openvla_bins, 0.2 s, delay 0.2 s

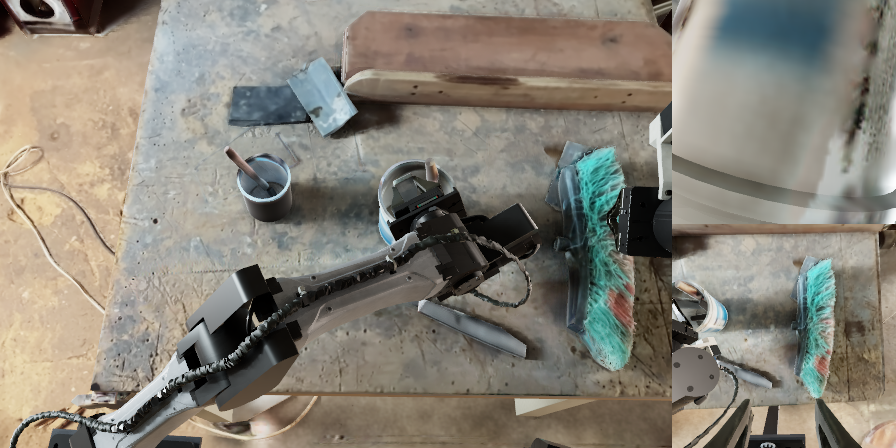R 321 -4 607, 3 -5 100, 100 5 -3, 46. L 102 -51 815, -25 -60 76, -89 45 6, 30. Camera 864, 0 -40 -92

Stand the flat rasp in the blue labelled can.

128 128 128 128 128 128 127 128 128 128 128 128 128 118
